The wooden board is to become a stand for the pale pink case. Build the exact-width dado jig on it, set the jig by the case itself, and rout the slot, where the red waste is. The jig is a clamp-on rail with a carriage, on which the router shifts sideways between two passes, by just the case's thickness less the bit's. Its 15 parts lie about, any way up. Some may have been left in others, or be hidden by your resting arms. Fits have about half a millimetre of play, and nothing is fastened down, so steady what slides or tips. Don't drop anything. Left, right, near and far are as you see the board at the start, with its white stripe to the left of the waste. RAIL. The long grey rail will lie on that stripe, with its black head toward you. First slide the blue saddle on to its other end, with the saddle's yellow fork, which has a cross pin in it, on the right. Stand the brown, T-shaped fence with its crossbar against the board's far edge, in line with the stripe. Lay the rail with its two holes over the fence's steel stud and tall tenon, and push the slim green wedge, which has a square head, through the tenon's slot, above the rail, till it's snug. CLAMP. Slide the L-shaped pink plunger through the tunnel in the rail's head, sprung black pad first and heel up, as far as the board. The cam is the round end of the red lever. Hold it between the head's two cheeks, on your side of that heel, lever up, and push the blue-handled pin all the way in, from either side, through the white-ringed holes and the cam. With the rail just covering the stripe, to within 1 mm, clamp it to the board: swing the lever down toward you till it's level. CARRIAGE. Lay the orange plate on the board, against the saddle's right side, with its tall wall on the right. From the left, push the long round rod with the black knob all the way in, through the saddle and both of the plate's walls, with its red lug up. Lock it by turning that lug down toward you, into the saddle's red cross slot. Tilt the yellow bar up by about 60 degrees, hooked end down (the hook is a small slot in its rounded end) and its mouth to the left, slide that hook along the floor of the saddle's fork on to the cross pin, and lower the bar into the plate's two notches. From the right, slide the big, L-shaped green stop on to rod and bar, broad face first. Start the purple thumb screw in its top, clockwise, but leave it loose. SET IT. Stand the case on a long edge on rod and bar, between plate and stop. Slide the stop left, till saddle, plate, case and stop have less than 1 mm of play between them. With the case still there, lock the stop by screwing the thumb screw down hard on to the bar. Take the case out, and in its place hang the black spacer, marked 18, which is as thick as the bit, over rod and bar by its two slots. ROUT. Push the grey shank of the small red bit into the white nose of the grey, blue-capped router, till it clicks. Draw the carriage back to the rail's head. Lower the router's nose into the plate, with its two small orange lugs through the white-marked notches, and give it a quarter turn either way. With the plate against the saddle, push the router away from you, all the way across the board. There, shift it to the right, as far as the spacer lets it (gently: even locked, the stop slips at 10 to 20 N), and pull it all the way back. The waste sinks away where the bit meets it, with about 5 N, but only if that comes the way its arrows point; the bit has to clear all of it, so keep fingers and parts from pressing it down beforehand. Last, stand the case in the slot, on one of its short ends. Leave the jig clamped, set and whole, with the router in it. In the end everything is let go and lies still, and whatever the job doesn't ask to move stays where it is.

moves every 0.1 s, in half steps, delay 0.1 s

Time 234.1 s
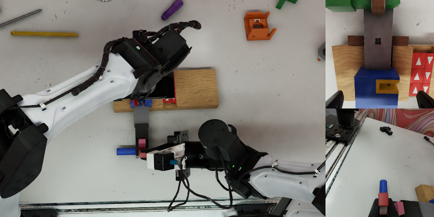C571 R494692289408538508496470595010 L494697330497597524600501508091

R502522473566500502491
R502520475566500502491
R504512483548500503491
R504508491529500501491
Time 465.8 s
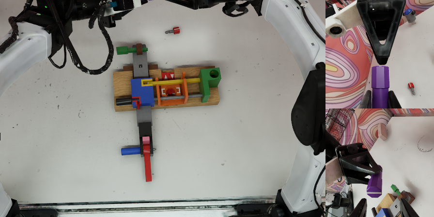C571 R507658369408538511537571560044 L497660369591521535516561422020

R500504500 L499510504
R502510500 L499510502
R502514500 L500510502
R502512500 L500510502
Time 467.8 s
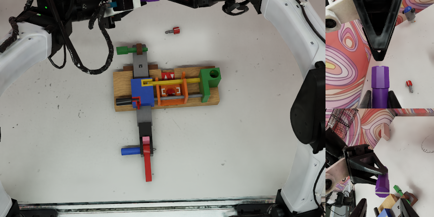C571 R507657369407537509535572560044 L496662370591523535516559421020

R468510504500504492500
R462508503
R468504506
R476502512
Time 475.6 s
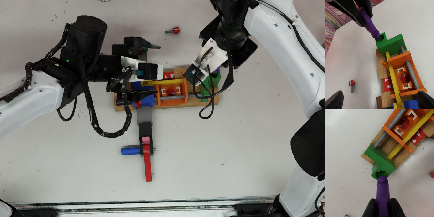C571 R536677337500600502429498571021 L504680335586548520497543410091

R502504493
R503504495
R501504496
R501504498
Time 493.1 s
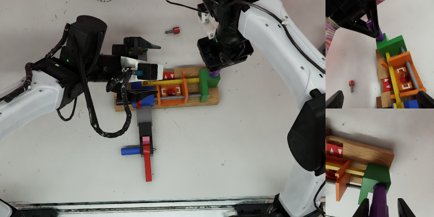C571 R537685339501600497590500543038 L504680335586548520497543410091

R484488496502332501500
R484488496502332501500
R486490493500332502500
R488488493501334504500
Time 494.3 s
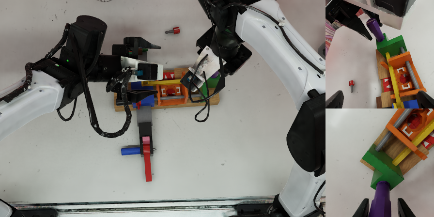C571 R537686337503600499429503570038 L504680335586548520497543410091

R489480490503490505500
R490482492503494505500
R492486492
R495494495
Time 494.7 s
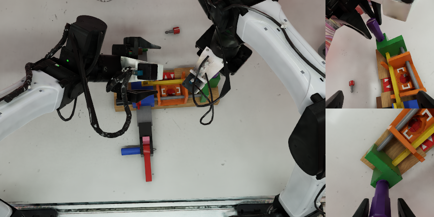C571 R536684336502600501425501566038 L504680335586548520497543410091

R497502497
R499504496
hold
hold
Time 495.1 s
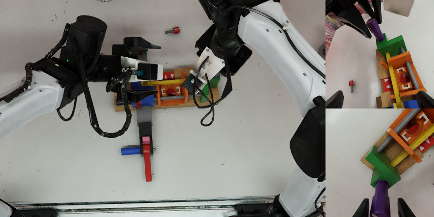C571 R535683336501600501425500566038 L504680335586548520497543410091

hold
hold
R503500503500518500500
R505500503500534500500
R507500504500552500500
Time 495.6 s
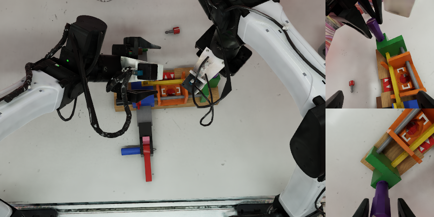C571 R535683336501600501426500568038 L504680335586548520497543410091

R507500504500564500500
R507500504500578500500
R505500505500588500500
R507500504500598500500
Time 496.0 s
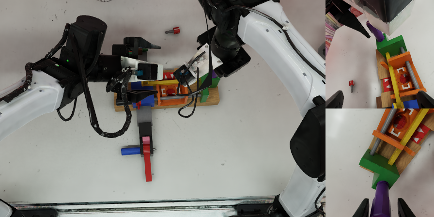C571 R535683336501600501448500586038 L504680335586548520497543410091

R507500504500604500500
R507500504500578500500
R507500504500550500500
R507500504500528500500
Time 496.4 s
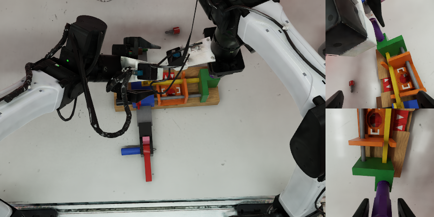C571 R535683336501600500484500599038 L504680335586548520497543410092

R507500504500516500500
R507500504500512500500
R507500504500508500500
R505500505
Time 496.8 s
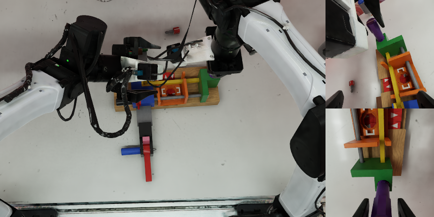C571 R535683336501600500494500600038 L504680335586548520497543410092

hold
hold
hold
hold
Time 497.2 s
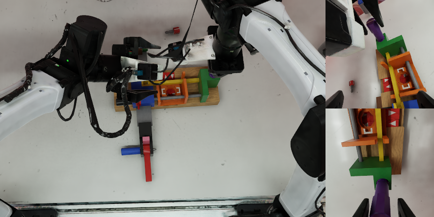C571 R536683337501600500496500600038 L504680335586548520497543410092

R500500500500500498462
R500500500500500498462
R499500502500500500480
R499500502500500500480
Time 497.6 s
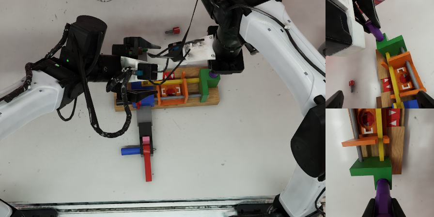C571 R536683337501600500496500600021 L504680335586548520497543410092

R499500502500498500480
hold
hold
hold
hold
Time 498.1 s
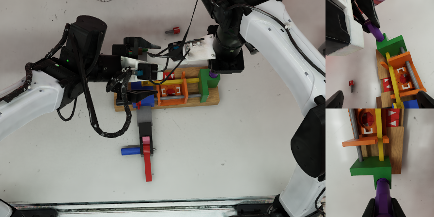C571 R536683337501600500496500600021 L504680335586548520497543410092

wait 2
R500504500500520500490
R500504500500542500490
R500504500500568500490
R500504500500584500490
R500506500500604500490
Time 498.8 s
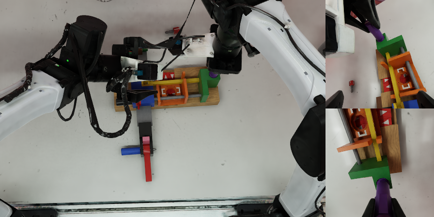C571 R536683337501600500514500599021 L504680335586548520497543410092

R500506500500618500490
R498506500500630500490
R496508499500634500490
R496508499500638500490
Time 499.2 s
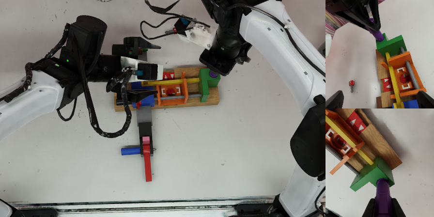C571 R536683337501600499563500577021 L504680335586548520497543410092

R498506500500642500490
R499506502500644500490
R499506502500644500490
R499506502500644500490
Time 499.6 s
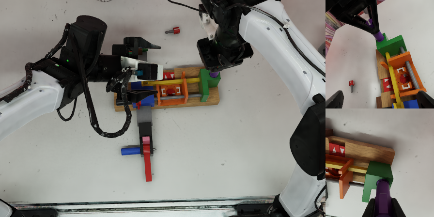C571 R537683338500600499595500530021 L504680335586548520497543410092

R499504502502644500490
R503504503502644500490
R505504503502644500490
R503506503500644500490
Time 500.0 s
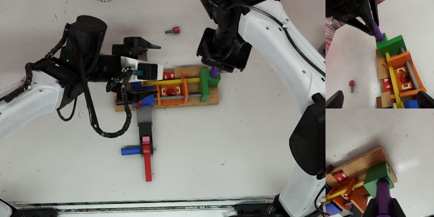C571 R537684337499600498590500457021 L504680335586548520497543410092

R503506503500644500490
R500506502500644500490
R500506502500644500490
R500506502502606500490
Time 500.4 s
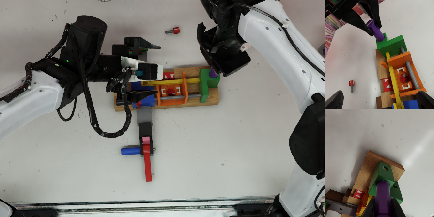C571 R538684337498600498544499410021 L504680335586548520497543410092

R502506501502568500490
R502506501501536498490
R502506501501520498490
R502506501501512498490
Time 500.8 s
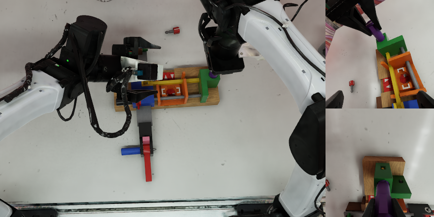C571 R537684337498600499512499401021 L504680335586548520497543410092

R502506501501508498490
R502506501
R504506501
R504504501
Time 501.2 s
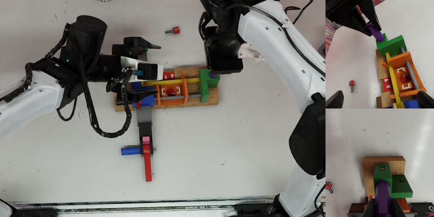C571 R537684337498600499507499400021 L504680335586548520497543410092

R504502499
R504502499
R504502499
R506502499
R504502499
R504502499
R504502499
R504502499
R504502499
hold
L487504530490486502462
R504500499 L474508560483470506462
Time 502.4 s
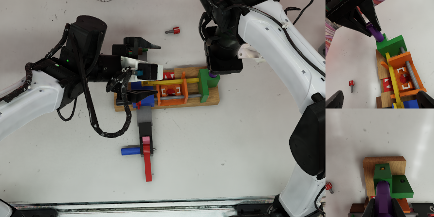C571 R537684337498600500507500400021 L504680335586548520497543410083

R504500499500498498520 L460512590473454509479
R502500500500498498520 L446522614466440511500
R502500500500498498518 L426538627457426510500
R494494501 L413548633449416510500
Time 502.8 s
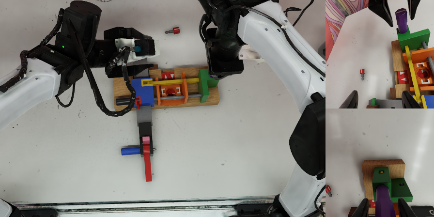C571 R539685336501600499507499400040 L499678347580551532514536408054

R492474502 L397550634449406509500
R492456502 L385548635450402506500
R494432501 L370548625453398503500
R499420496 L362550616455396503500
